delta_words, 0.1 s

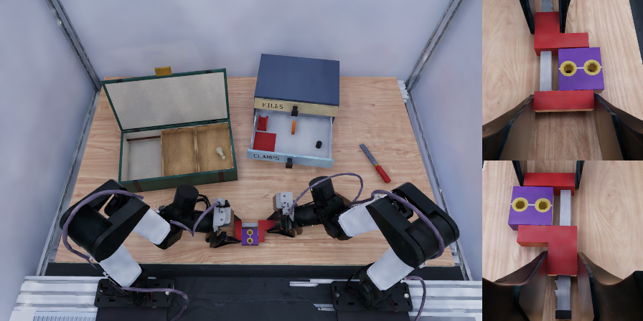R 73 952 363, -92 39 2, -1 -5 100, 28. L -25 951 347, 94 35 1, -2 6 -100, 57. Camera 974, -1 85 52, 100 1 0

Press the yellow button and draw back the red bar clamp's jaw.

R right 18 down 9 near 5 tipright 2 close 28 L left 15 down 10 near 6 tipnear 1 tipleft 1 close 41
